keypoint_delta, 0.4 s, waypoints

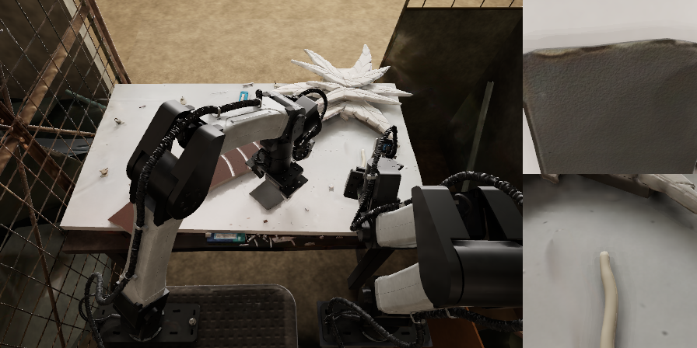R 245 662 441, 18 49 85, 97 5 -23, 28. L 28 683 417, -2 100 -1, 71 1 -71, 85. Camera 705, -1 84 55, 100 1 0

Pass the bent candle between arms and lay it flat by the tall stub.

R499498499505501500496500502 L455450494533484551605495509
